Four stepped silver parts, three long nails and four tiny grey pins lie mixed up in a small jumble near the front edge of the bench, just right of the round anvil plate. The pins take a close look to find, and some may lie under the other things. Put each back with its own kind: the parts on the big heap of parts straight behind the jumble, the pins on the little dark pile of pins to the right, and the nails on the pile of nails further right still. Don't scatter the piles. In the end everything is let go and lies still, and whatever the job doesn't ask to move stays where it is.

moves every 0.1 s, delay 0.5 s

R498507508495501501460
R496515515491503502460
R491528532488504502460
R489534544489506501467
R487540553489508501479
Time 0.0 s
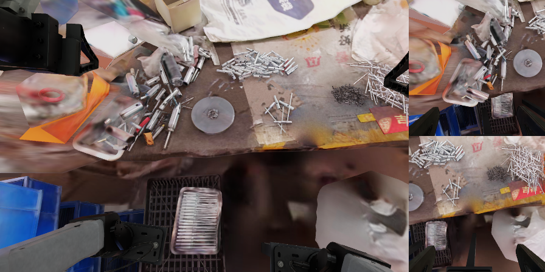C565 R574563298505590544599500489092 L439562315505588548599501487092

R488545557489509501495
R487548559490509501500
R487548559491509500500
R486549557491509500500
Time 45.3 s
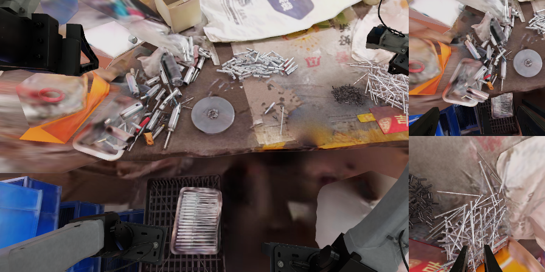C565 R621616350519594529562465571019 L439562315505588548599501487092

R432513466492539514500
R433515466491540512500
R433516465490540511500
R436519466489539508500
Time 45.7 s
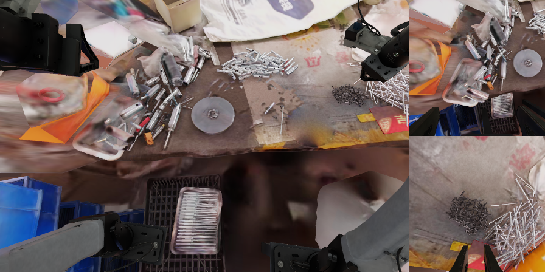C565 R595614340510597520583480552019 L439562315505588548599501487092

R439521466489538506500
R449524470490535504500
R459525473491532503500
R475524480493524501500
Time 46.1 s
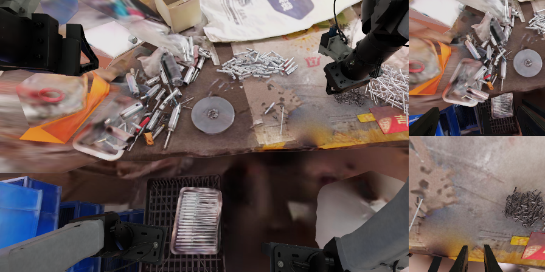C565 R571615331504599510597494522019 L439562315505588548599501487092

R485522487495516501500
R494517491497509500500
R497514492497505500500
R498512492496503500500
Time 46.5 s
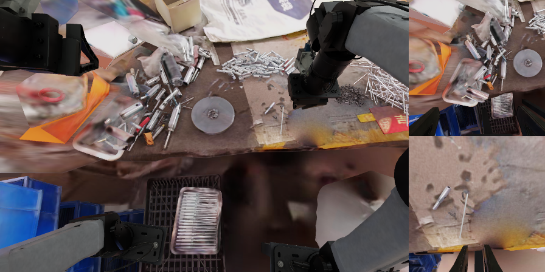C565 R552621323501600500600499491019 L439562315505588548599501487092

R498511493497501501500
R499511493497500501500
R499511493497500501500
R499511493497500500500
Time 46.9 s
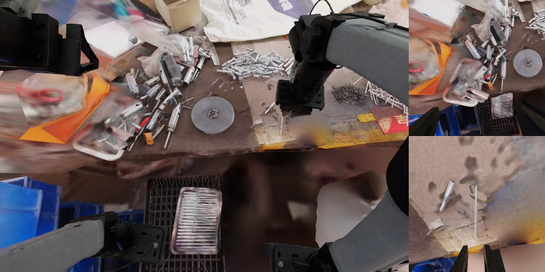C565 R549623321501600498598499479019 L439562315505588548599501487092

R499511493497500500500
R499511493497500500500
R499511493497500501500
R499511493497500501500
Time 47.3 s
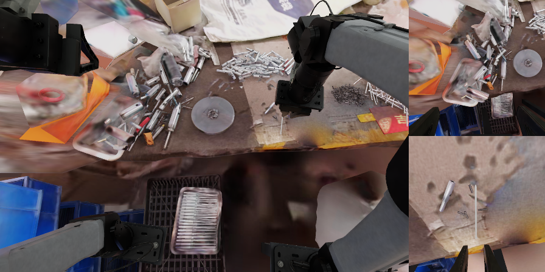C565 R549624321501600499597499477019 L439562315505588548599501487092

R499508494497500501500
R499507495
R499507495
R499507495
R499507495
R499507495
R499507495
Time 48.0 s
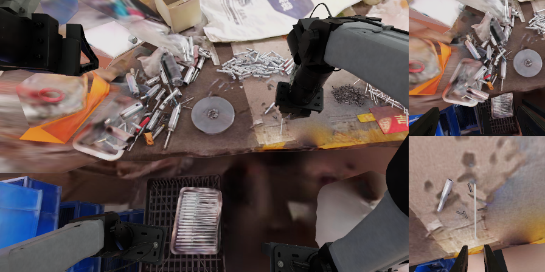C565 R549624321501600498597499477019 L439562315505588548599501487092

R499506496
R499505498
R499504499
R500503500
R500503499
R500503499
R500503499
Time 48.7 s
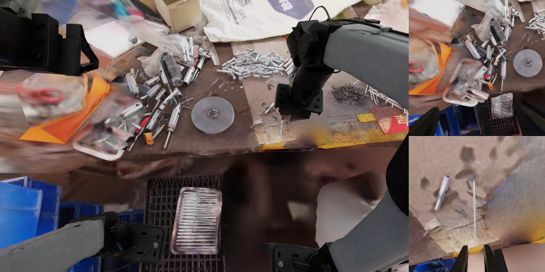C565 R549625320501600497597499477019 L439562315505588548599501487092

R500503500
R500503500
R500510499
R499518499
R499523497
R499526496
R499527495496500499500
R499528493494500499500
R499524493494500499500
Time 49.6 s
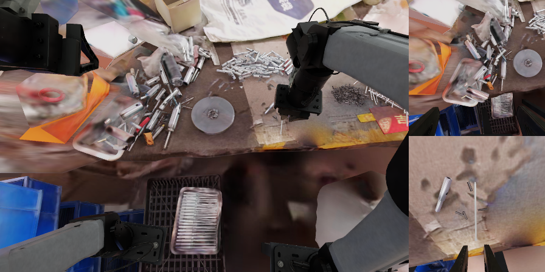C565 R549627320500600498597499477019 L439562315505588548599501487092

R500520493494500499500
R501518494494500499500
R501520493493500499500
R501523492492500499500
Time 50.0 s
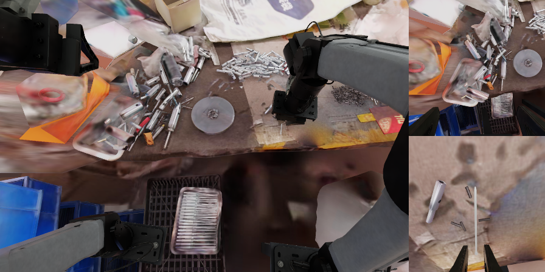C565 R549633320500600498597499477019 L439562315505588548599501487092

R501526491491500499500
R501526491491500499480
R501527490491500499480
R502526489490499498500
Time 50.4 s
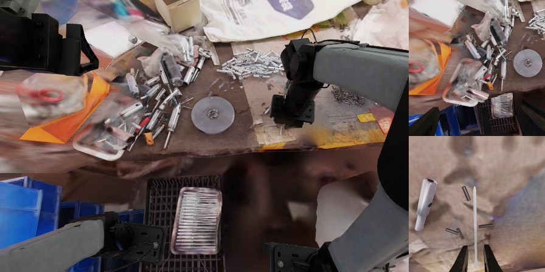C565 R548635319500600496597499477019 L439562315505588548599501487092

R502525489491499498500
R502525489491499498500
R502525489491499498500
R502525489491499499499
R502525489491499499499
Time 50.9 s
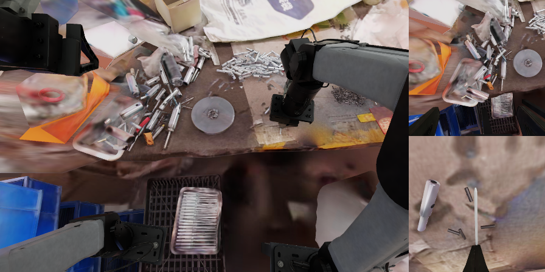C565 R548635319500600496597499477001 L439562315505588548599501487092

R502525489491499499499
R502525489491499498499
R502507494496499499499
R502489499500499499499
R501479499
R501469501
R514462511505499499499
R526457519509499500499
R548462522510495499499
R566469523510491499499
R575476522509485497499
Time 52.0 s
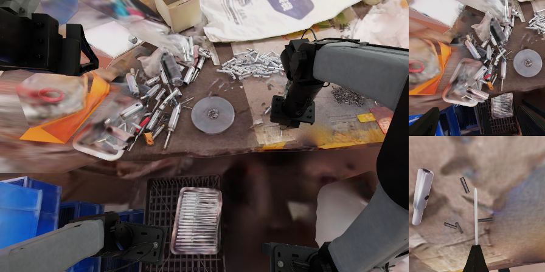C565 R548634316500600490597498477001 L439562315505588548599501487092

R577480520508480496499
R576487519506476495499
R576495518504474494499
R576503517502473493499
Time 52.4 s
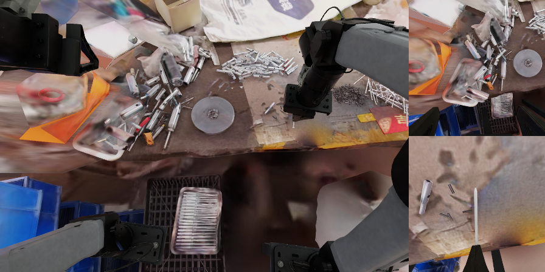C565 R560624321499600497597500476001 L439562315505588548599501487092

R577504516501472492499
R578505516501472491499
R578506515501472491499
R576510513500474490499
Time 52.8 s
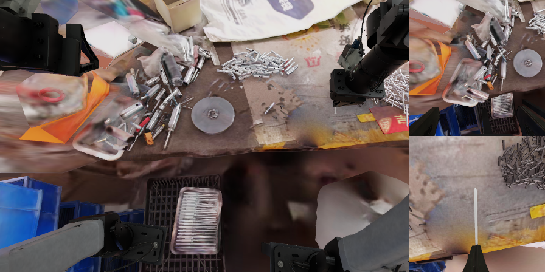C565 R585618327502600507599498489001 L439562315505588548599501487092

R574514512499475490499
R563517510498476491499
R554520507497478492499
R537520503497482494499
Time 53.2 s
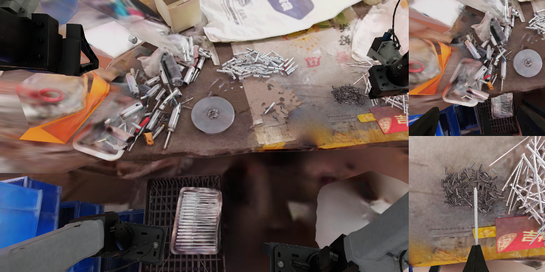C565 R607619332506599511599493508001 L439562315505588548599501487092

R525520501497486496499
R515513500497491497499
R511508501499494497499
R510503500499497497514
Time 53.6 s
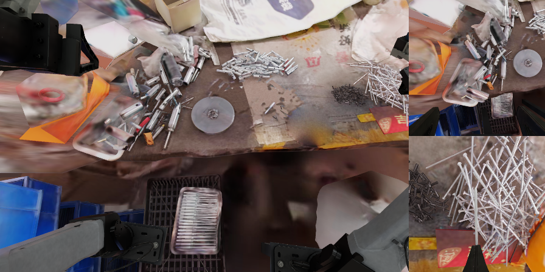C565 R629623336512598515595484528001 L439562315505588548599501487092

R509502499499498498510
R505487501501497497506
R502471505503497495500
R487465504503500497512
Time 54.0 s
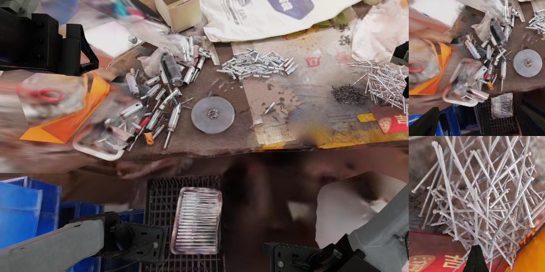C565 R635628336512598514591483539001 L439562315505588548599501487092

R475459503504503498512
R451460502503510502505
R434467500502517505500
R425479498500525508500
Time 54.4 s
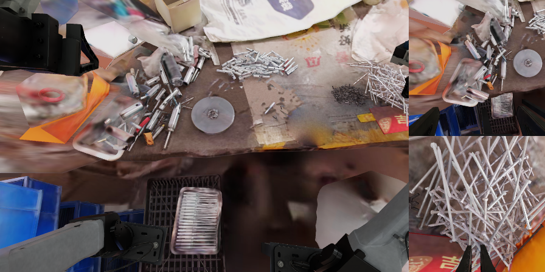C565 R635628337513598514590483540011 L439562315505588548599501487092

R425488496499530510500
R427493495498535510500
R428494494498539509500
R428495495498541508500
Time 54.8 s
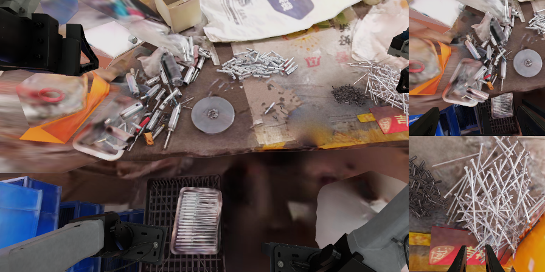C565 R625620337512598516591483537022 L439562315505588548599501487092

R427495495497542507500
R428498495496542506500
R428501495495542505500
R431504495495541503500
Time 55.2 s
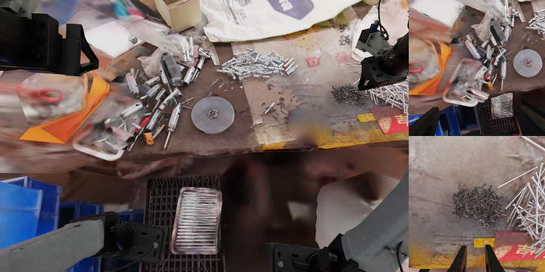C565 R598618338505599510599494515022 L439562315505588548599501487092

R433507495495539502500
R445512495495536501500
R455518495495533500500
R474523495494524499500
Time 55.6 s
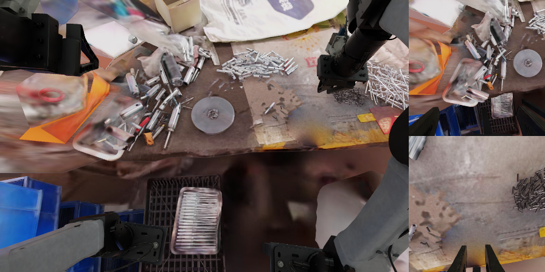C565 R568620337500600502597500475022 L439562315505588548599501487092

R486527496494516499500
R496522498496510499500
R500515498497506499500
R501510498497503499500
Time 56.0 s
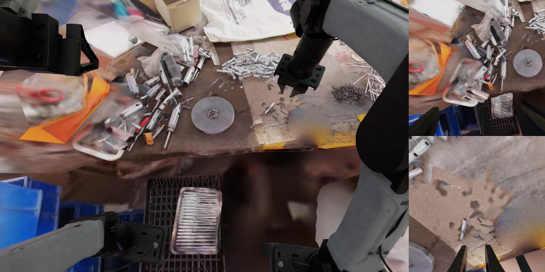C565 R547621336499600501584501446022 L439562315505588548599501487092

R501509498497501499500
R501509499
R501509499
R501509499
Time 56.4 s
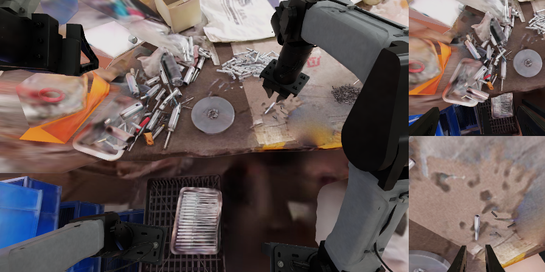C565 R543625336498600498577500436022 L439562315505588548599501487092

R501509499
R501509499
R501509499
R501507499
R500503500
R500499501
hold
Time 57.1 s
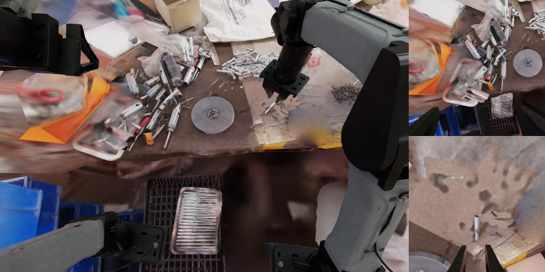C565 R543626336499600497576499435022 L439562315505588548599501487092

hold
R500505501
R500511500
R500518499
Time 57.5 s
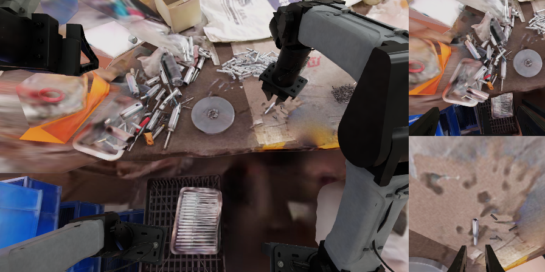C565 R543628335499600495576498435022 L439562315505588548599501487092

R500522496
R500522495
R501521494497500499500
R501519494496500499500
R501517494496500499500
R501516494497500499500
R501519493495500499500
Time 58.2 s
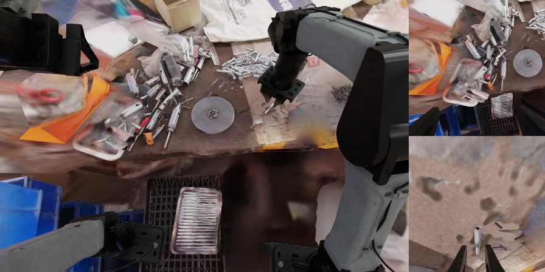C565 R543633336499600497576499435022 L439562315505588548599501487092

R501522492494500499500
R502525491494500499500
R502526491494500499477
R502526491493500498477
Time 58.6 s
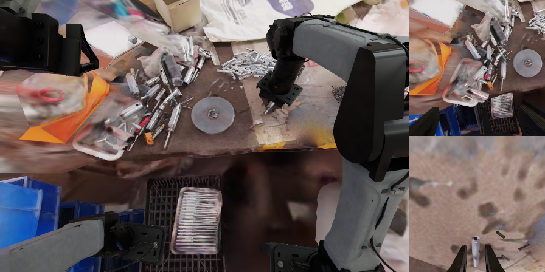C565 R543635335499600495576498435022 L439562315505588548599501487092

R505526487492501497494
R506526487492501497494
R506526487492500497494
R506526487492500497494
R506526487492500497494
R506526487492500497494
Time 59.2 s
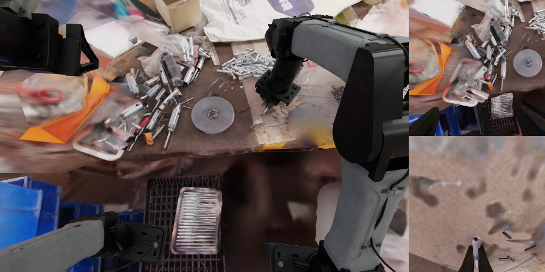C565 R542635336497600496576500435007 L439562315505588548599501487092

R506526487492500497494
R506526487492500497494
R506508491496500497494
R505490495500500498494
R505481496
R505472497
R508459515507501499494
R510449534513501499494
R518452557519502500494
R527463571522503500494
R535487575521504499494
R536503573519504498494
R530513560516503498494
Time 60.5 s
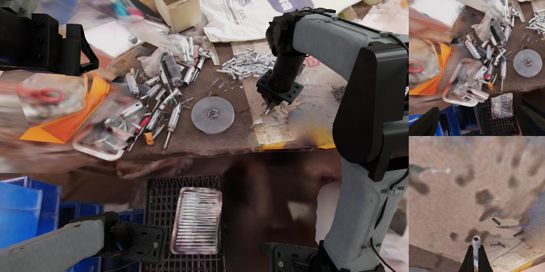C565 R542628337498600495576498435007 L439562315505588548599501487092

R525516550514503498494
R520515531509502498494
R516514519505502498494
R513507510502501498494
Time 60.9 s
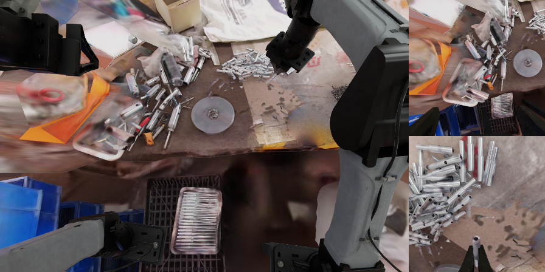C565 R550620361496598519572516432007 L439562315505588548599501487092

R511501507502501498494
R510500506502501498514
R510499505502501498508
R505483506505500497500
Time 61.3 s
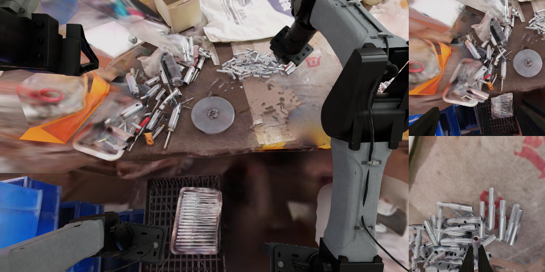C565 R554627372497596529570523432007 L439562315505588548599501487092

R501465506508499497500
R500458496505494496500
R502451485502490495500
R500450469498481492500
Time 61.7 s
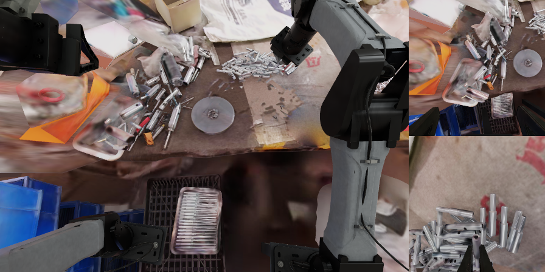C565 R554628373497595530569523432013 L439562315505588548599501487092

R498452459496473491500
R496467448492466491500
R496484443490461491500
R497499443488458492500
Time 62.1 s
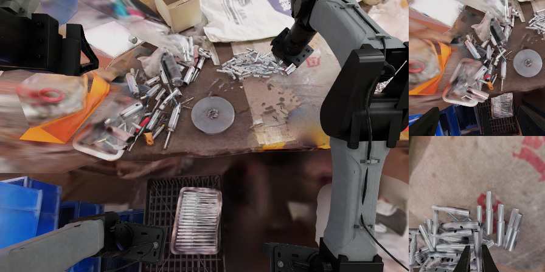C565 R555628371497596526570520432014 L439562315505588548599501487092

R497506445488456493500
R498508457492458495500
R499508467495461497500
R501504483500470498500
